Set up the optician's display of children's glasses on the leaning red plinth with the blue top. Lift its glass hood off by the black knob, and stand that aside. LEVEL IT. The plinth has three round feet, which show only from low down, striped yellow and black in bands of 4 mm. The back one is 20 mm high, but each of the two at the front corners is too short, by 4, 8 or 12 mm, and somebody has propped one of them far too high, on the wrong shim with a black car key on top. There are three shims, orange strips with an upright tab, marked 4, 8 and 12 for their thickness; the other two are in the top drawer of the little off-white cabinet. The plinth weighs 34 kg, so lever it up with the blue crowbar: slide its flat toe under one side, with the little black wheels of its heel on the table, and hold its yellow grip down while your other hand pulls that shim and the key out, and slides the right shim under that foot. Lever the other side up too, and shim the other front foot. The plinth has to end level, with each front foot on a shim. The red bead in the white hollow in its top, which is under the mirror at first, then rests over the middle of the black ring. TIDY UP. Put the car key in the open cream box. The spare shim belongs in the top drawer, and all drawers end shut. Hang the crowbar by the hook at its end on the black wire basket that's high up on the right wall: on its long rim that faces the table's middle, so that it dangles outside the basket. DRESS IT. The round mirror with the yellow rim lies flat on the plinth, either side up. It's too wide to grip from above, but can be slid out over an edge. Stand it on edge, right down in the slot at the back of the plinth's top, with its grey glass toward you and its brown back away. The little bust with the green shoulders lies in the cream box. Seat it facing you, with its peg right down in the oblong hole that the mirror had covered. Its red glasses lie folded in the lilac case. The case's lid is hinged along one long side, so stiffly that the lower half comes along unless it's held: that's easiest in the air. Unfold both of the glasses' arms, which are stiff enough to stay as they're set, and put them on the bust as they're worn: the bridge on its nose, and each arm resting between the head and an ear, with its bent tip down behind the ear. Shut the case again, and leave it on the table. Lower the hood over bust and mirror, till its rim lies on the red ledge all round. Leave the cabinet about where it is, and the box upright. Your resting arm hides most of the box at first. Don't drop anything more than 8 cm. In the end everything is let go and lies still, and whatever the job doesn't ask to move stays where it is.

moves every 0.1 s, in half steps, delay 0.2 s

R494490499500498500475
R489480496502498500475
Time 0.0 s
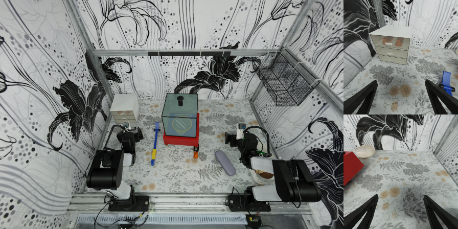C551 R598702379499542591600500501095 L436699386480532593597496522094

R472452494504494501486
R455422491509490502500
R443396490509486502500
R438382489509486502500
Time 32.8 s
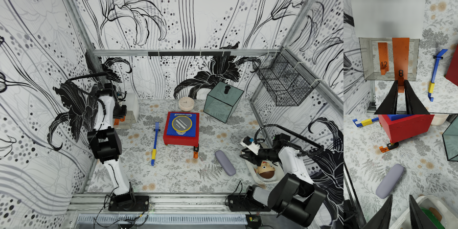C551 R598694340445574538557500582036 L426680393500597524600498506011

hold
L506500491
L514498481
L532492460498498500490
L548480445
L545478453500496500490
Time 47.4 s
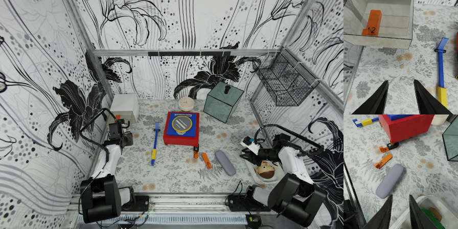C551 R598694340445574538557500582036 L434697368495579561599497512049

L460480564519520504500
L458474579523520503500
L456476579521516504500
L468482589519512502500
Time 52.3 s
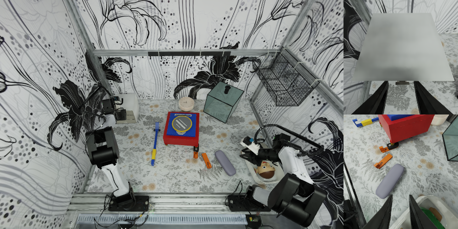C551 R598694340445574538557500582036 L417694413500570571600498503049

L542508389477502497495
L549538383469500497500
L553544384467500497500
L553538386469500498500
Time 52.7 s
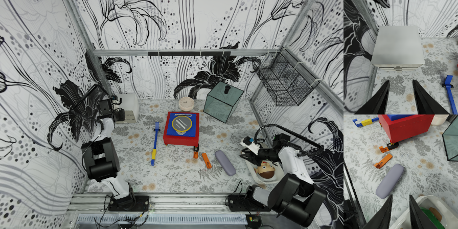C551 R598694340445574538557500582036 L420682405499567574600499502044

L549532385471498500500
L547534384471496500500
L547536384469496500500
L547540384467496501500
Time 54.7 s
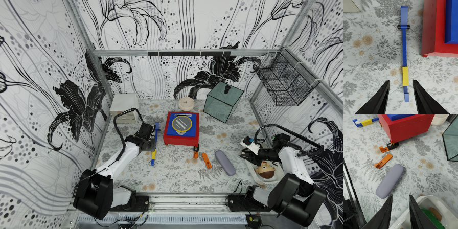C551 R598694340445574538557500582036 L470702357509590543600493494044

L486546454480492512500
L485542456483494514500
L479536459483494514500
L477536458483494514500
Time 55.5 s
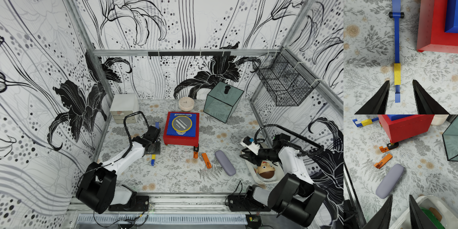C551 R598694340445574538557500582036 L477707354509592537600492496044

L469530462485496516500
L465528462487496515500
L465528462485496516500
L465528462485496516500
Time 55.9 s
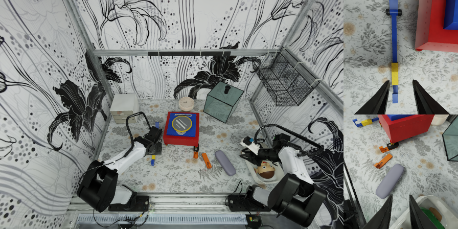C551 R598694340445574538557500582036 L478708354509593536600492496044

L465528462485496516500
L468524464487498515500
L476516472490498510500
L486508483493498508500
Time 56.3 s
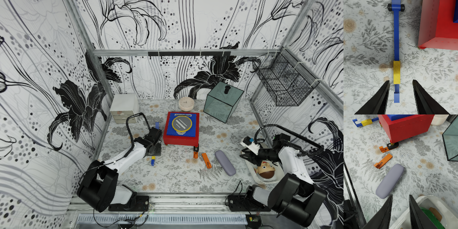C551 R598694340445574538557500582036 L476710352506594534600494497044

L494500493
hold
hold
L503496503
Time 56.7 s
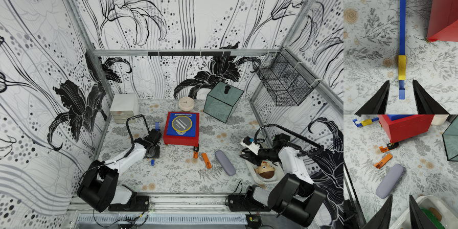C551 R598694340445574538557500582036 L473712348502595530600499498044

L503496503
L503496503
L503496503
L503496503
L503496503
L503496503
L503496503
L504512507
L504526511503502497500
L505544513
L503562512
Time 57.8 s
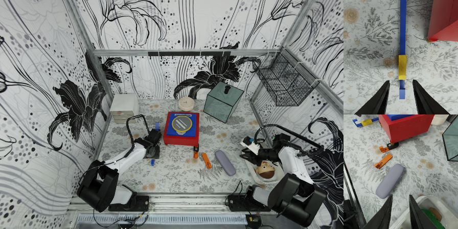C551 R598694340445574538557500582036 L473712348501595530600499498044

L503566512498504498500
L505562513
L504542511
L502526508
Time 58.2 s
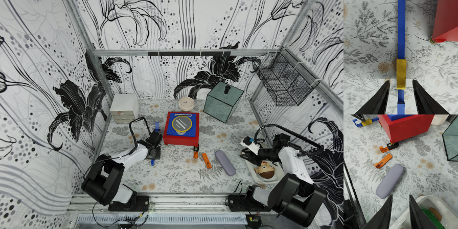C551 R598694340445574538557500582036 L474720350502595531600498498044

L501514504
L498514498
L497514495
L496516493
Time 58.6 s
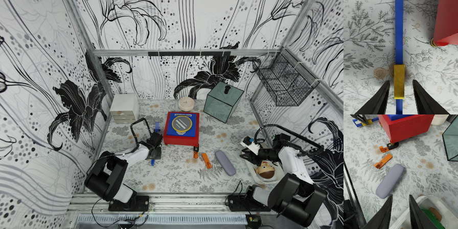C551 R598694340445574538557500582036 L475722352504594533600497498044

L496516491496502501464
L496512493496502501464
L497504497498502500481
L500504498498502500489
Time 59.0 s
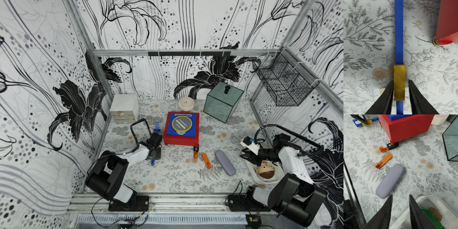C551 R598694340445574538557500582036 L475723352504595532600497497023

L500504498498500500489
L500504498498500500489
R492502500497504497500 L500492498
R484504501495506495500 L500480498
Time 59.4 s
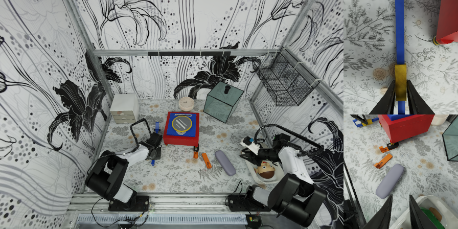C551 R598694340445574538557500582036 L475723352504595532600497496020

R462508502490512490500 L497450497
R446514503483520487500 L497422497
R456514503483522489500 L499418496
R461516510483532487500 L488420482504504499490
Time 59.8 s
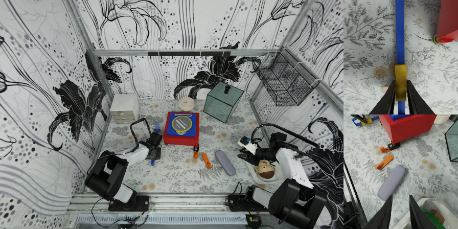C551 R593694340446576536556501583036 L474722351503595530600498496020

R459518517481538486500 L471432459502510502490
R446520516480536484500 L461440443499514504490
R449516521482540481500 L453456432497516505490
R456516524484544481500 L451472423493518508490
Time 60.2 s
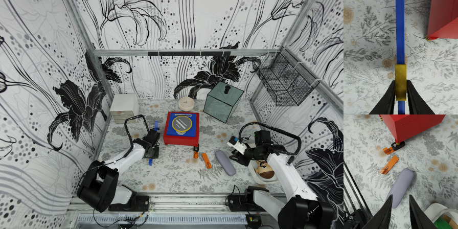C551 R582696338453583530561505579036 L472712347505595529600497494020

R453514527484546481500 L447482415491520508490
R472502533493540485500 L464484438495516505490
R468494540499540486500 L465484442495518505490
R459494539501540487500 L462484439495520505490
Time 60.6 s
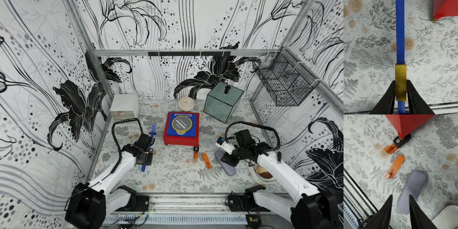C551 R572701336465591522569509572036 L464709336505596526599499487020

R440498535497538486500 L453482426495522505490
R456494534502532491500 L465484442497518505490
R455494536505538493500 L468484437493524506490
R448496534509542492500 L465484432489530506490
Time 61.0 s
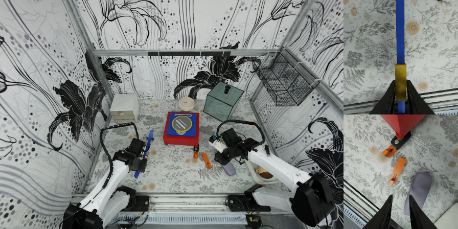C551 R565703337476595518578507562036 L458707327504597523598500480020

R435500532507540492500 L462482426487532507490
R430504535513548493500 L463478422486542509490
R431504539520558496500 L471476422484550510490
R435504540529560500500 L483470438482556510490
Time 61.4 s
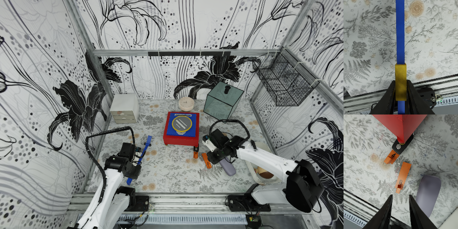C551 R556705338485597518586504551036 L451705318503598518596502471020

R444504543538562504500 L497462456484558510490
R457502546545560509500 L515462472480560510490
R461500545549558510500 L527466482474556514490
R470502543547554510500 L542470503474548514490
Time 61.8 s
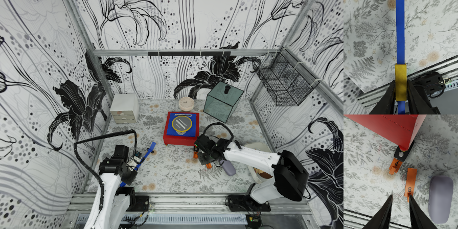C551 R547708339494596527595497531036 L449703312503599513586504450020

R477504538542548507500 L547470527480536512490
R483504534538544506500 L548470545490526510490
R484500532536538507500 L554472560499518506490
R486498530534534507500 L557476564503516503490
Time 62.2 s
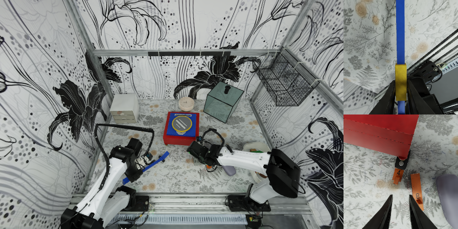C551 R542710341500590543599496510036 L456700313498600495567498426020

R485494528532530507500 L554476562505514503490
R487492527530524506500 L544478552504510501490
R489490525526520505500 L537490539506506501490
R490488522524516505500 L529496529508502500490
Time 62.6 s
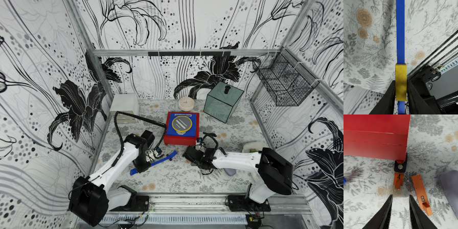C551 R540713343505586551600496496036 L464699321494599491558496419020

R490486521521514504500 L525500521506500501490
R488486521519510504500 L520498518506498499490
R490486519517508503500 L518496517508498498490
R490484519517506503500 L518494517508498498490
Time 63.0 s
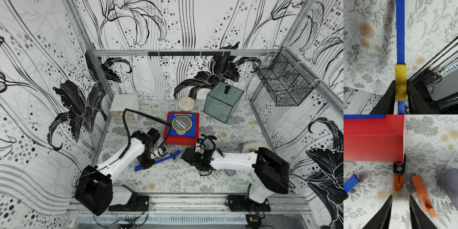C551 R540713343508583555599497490036 L468701325493599490556496417020

R488484519515504503500 L517496515508498498490
R488484519515504503500 L515498513506498499490
R489486517513504503500 L515500513506498499490
R494488511509502502500 L512498510
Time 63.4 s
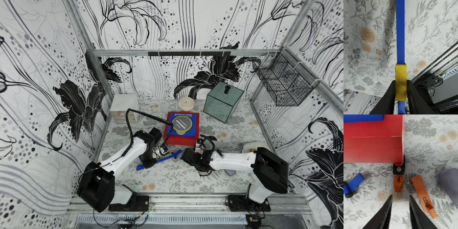C551 R540713344509582557599498488036 L470703327493599492556497417020

R497494507 L509494504
L506490501
L504490499
L504490499
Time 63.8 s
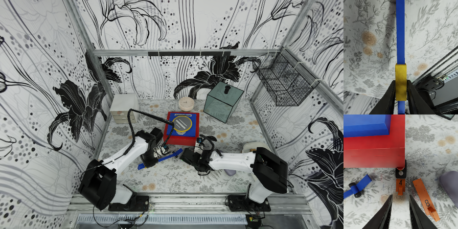C551 R539711346508579561599500487036 L471704328494600493555497417020

L504490499
L502490500
L500490500
L500490500
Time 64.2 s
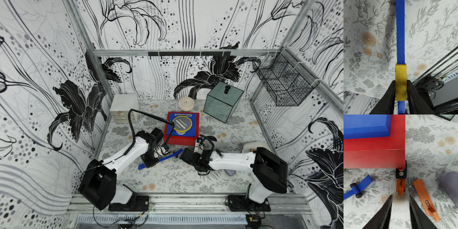C551 R538711346508579561599500487036 L472704328494600493556497417020

L500490500
L502492502
L500494502
hold
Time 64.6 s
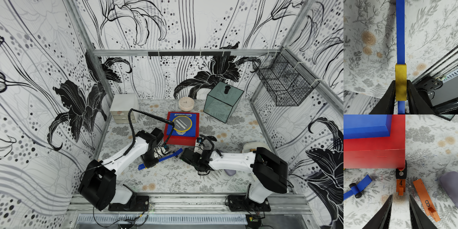C551 R538711346508579561599500487036 L472703328494600493556498417020

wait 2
R500512502 L509506506498500502490
R501524506 L517510513497498505490
R502536508 L524516517497498507490
R504544511 L527522519496496509490
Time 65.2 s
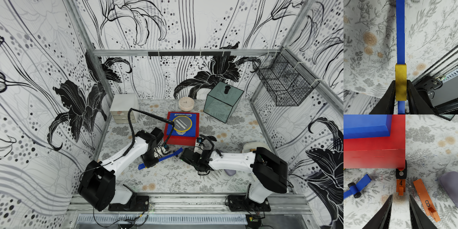C551 R538711346508579561599500487036 L472703328494600494556498417020

R510548510498500498500 L529520522497496507490
R510548510 L534516525499496504490
R507534505 L520514518497496505490
R506522501 L517514515497496505490
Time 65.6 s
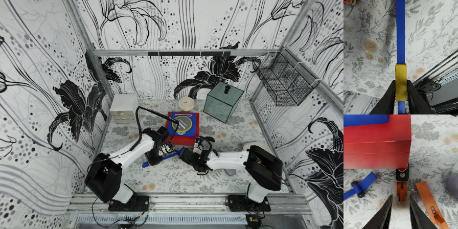C551 R538717348509579561599499487036 L477704331492599493556499417020

R506512499 L515514513497496505490
R508512498 L517514513497496505490
R509512496 L512514508497498505490
R511512496 L509514506497498505490
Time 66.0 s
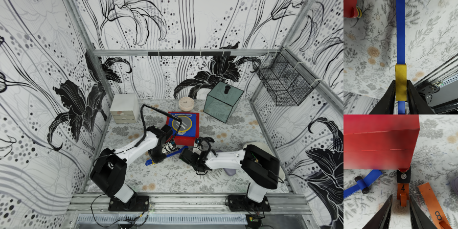C551 R537719349508579561599500487036 L481704334492599493556499417020

R511512496 L508514507497498505490
R507508496 L510514510497498505490
R502504500 L512514510497498505490
L510514508495498505490
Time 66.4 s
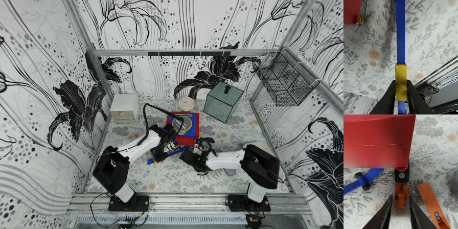C551 R539720348508579560599499487036 L483704336491599493557499418020

L505514503495498505490
L498514500495498505490
R502500500500502498465 L495514497495498505490
R502500500500502498465 L495514497495498505490
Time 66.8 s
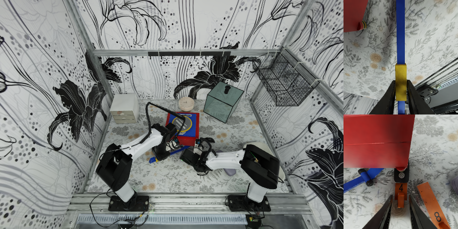C551 R539720348508579560599500487036 L485704337491599493557499418020

R502500500500502498485 L495514497495498505490
R500498500500500500490 L495514495495498505490
R500498500500500500490 L492514493495498505490
R500498500500500500490 L490512492495498505490
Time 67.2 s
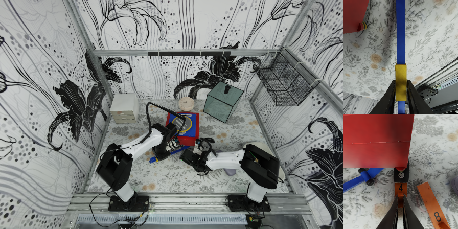C551 R539720348508579560599499487011 L486704338492599493557499418020

L490510492495500505490
L490506492
L490504492
L491502494
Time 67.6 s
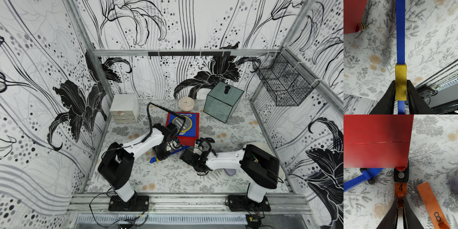C551 R539720348508579560599499487011 L486705338491599492557499418020

L493500495
L495498497
L497498497
L495498497
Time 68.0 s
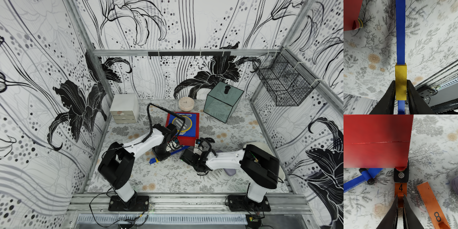C551 R539720348508579560599499487011 L485706337490599491558498418020

L497498497
L497498497
L497498497
hold
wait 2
